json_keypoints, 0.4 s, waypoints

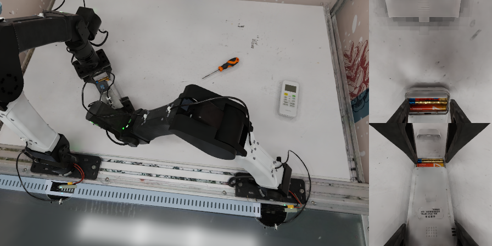R 211 204 14, 67 47 -57, 58 -82 1, 55. L 300 266 26, 2 -4 -100, 59 -81 4, 47. Camera -114 -67 719, 38 4 -93, 11 -99 0
{"right": {"points": [130.6, 148.0, 82.1, 189.4, 235.2, 13.1, 233.1, 173.7, 13.9]}, "left": {"points": [298.1, 270.6, 145.9, 320.1, 239.1, 27.3, 280.4, 293.4, 24.6]}}

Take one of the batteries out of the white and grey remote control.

{"right": {"points": [130.6, 147.9, 82.1, 192.4, 230.9, 13.2, 230.1, 178.0, 13.8]}, "left": {"points": [297.0, 271.0, 145.7, 315.3, 245.4, 26.7, 283.5, 289.2, 24.7]}}
